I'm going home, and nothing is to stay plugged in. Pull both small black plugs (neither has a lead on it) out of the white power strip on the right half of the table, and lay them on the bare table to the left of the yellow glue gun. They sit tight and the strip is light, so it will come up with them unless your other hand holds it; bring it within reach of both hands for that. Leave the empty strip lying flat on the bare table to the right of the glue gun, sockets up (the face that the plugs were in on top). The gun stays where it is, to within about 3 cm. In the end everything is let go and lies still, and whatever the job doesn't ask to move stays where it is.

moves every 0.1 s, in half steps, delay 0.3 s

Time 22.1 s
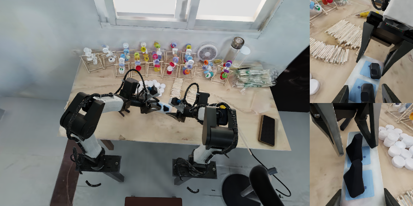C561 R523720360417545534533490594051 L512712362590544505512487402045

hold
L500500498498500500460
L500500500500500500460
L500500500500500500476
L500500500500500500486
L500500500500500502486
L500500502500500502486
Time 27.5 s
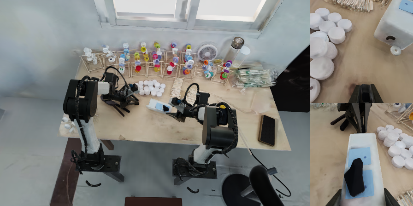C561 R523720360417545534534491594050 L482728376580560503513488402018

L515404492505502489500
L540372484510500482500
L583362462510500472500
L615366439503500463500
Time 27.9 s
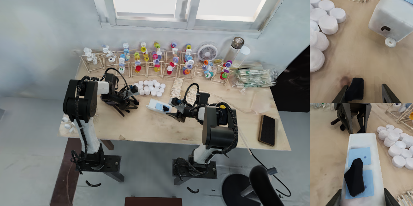C561 R523720360417545534534491594050 L480729372577564499513483402045

L632396433496500458500
L634412451497496452500
L630438476500494454500
L628454490504496455500
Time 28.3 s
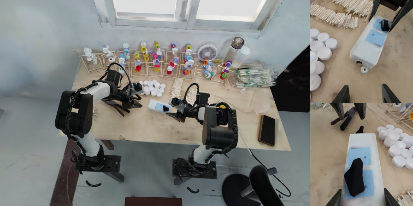C561 R523720360417545534534491594050 L488714367579562501511488401045

L608462509509496462500
L588474520510496468500
L564492525509494477500
L554502523509496480500
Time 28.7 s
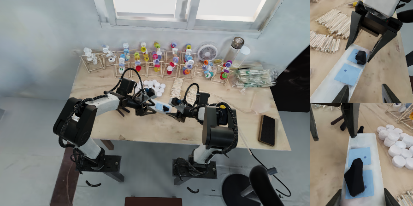C561 R523720360417545534534491594050 L508710356586551498509481402045

L549504519510498482500
L549504517510500482500
L538494515510500484500
R498494500 L526490512508500487500
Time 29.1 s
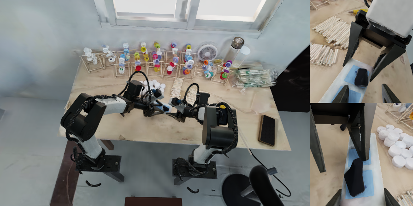C561 R523720360417545534534491594050 L517713357589547500510480403045

R496492501 L518486512507498489500
R496492501 L516486510505500489500
R496492501 L515486508505500489500
R496492501 L515486508505500489500
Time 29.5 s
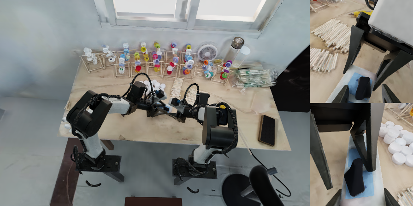C561 R523721360419547535535491593050 L520715358590544501510482402045

R496492501 L515486508505500489500
R496492501 L515486508505500489500
R496492501 L515488506505502489500
R498492500 L515488506505502489500
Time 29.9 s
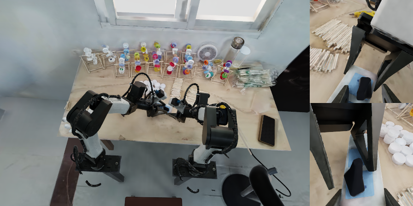C561 R523721360419547535534491593050 L520715358590544501510482402045

R498494500 L515488504505502489500
R498494502 L513490504505502489500
R498494502 L513490504505502491500
R498494502 L513490504503502492500
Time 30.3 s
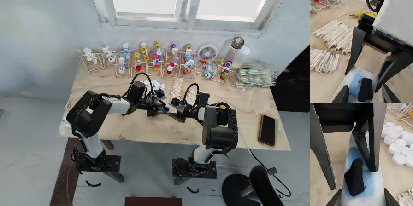C561 R523721360418546534534491594050 L520714358590544502511483402045

R498496502 L513490504503502492500
R498496502 L512490502503502492500
R498496502 L512492502503502492500
R498496502 L513492504503502492500
R498496502 L513490504503502492500
R498496502 L512490502503502492500
R500496502 L513492504503502492500
R500496502 L513490504503502492500
R498496502 L512492502503502492500
R498496502 L513492504503502492500
R500496502 L513490504503502492500
R500496502 L521490503503502492500
R500496502 L527490504503502492500
R498496502 L527490504503502492500
R500496502 L523492507503500492500
L519492507501500492500
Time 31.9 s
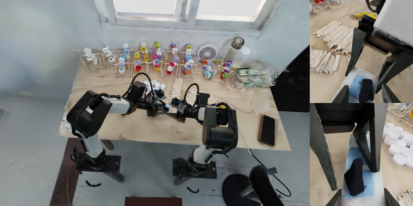C561 R523721360418546534534491594050 L521714358590544502510483402045

L517492508501500492500
L515492508501500492460
L515492508501500492460
L515490506501500492476
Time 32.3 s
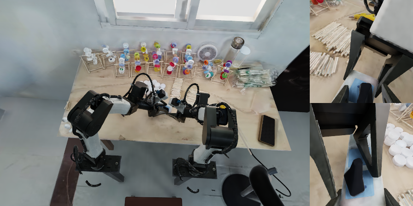C561 R523721360418545534534491594050 L522714358590543502510484402045

L516490510503500492483
L516490510503500492483
L516490510503500492483
L500472512503500492490
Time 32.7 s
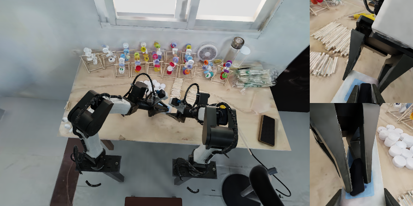C561 R523720360417544534534491594050 L522714358590543501510483402018

L486454514503500492490
L470436516503500493490
L458418514503500493490
R505506503 L448404519505500491490
R513514506497508490490 L443396524507500489490
R556516508494520487490 L430420522509502491490
R584506506494526489490 L433450499509510495490
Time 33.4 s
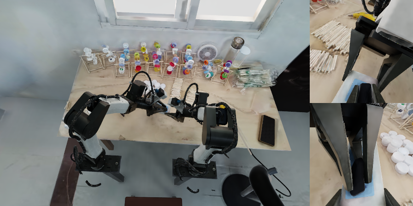C561 R520718359414540531530491595050 L519711357589545500510480402018

R628494504491540491490 L428516476507516507490
R652482501491550495490 L421560469506514517490
R663482493488560498490 L435584467507514521490
R660488488486564502490 L449606469505512523490
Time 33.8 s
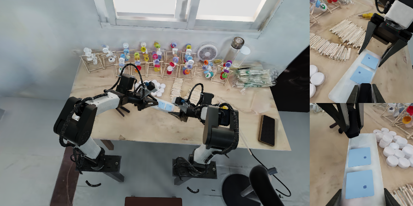C561 R529718361418541539538490592050 L507706362587549506517481403018

R656498486485570506490 L471594482506510517490
R656504492485574508490 L485576494507508509490
R663508495483582510490 L497546507512506498490
R670510500485586510490 L504528516515504492490
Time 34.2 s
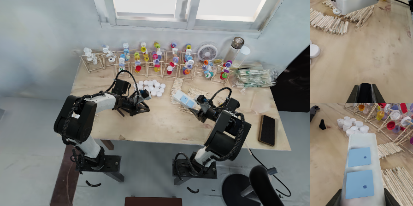C561 R557714363437542565567488573050 L497720358580560502515482403018

R678514501485590508490 L506510517515502490490
R684516502485594510490 L506498517515502490490
R690522501485592510490 L504498514511502492490
R698524502486590512490 L503498510509502493490
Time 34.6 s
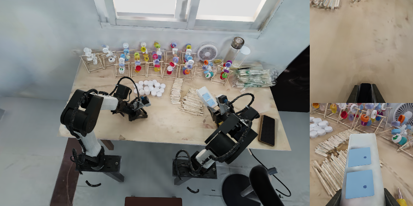C561 R583712363465541584590492542050 L495730356577564499514481403018

R708520503489584508490 L503498510509502493514
R717510504492580501490 L503498510509502493511
R688538500494562499490 L503498508509502493523
R653568497494544499490 L503496508509502493513
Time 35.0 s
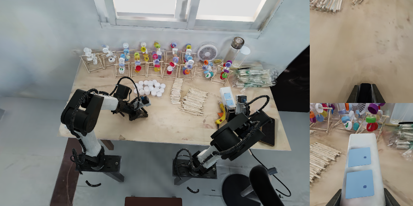C561 R608714363496545589600500505050 L495730357577564500514483402018

R602580494496530499490 L495474509509502491507
R568576492495522497490 L485456506507502493500
R546554494497518492490 L475432506507502493500
R542542496498516488490 L473406506509502491500
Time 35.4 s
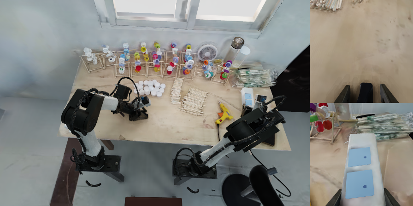C561 R632720365515547587598502482050 L495731357577564500514484402041

R540528496498516488490 L473380508510504488500
R536520495499516490490 L473370506509504489500
R533512493497516492490 L477384497504506487500
R531512492497516494490 L484402488500506488500
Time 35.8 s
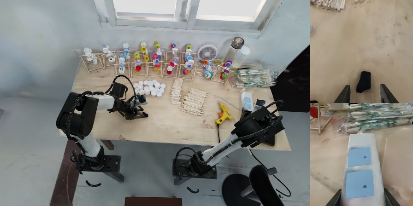C561 R635729364516548586598503481050 L490725357576565502515485402041

R529514490495516497516 L493432481498508486500
R529514490495516497516 L504450483498508486500
R529514490495516497515 L509458491502506484500
R527518490494516499500 L512458498506504483500
